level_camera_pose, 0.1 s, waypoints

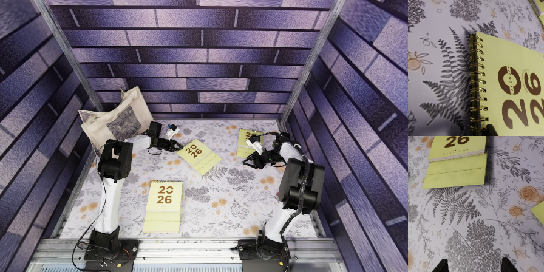R 219 768 482, -69 67 26, 60 35 72, 46. L -130 861 627, 78 59 20, 58 -57 -59, 15. Camera 882, 1 77 64, 100 -1 0
R555692371431567526560535572046 L468715407578559520558443441015

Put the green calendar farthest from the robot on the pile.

R555692371430567526560535572045 L468708409578558525559448438000
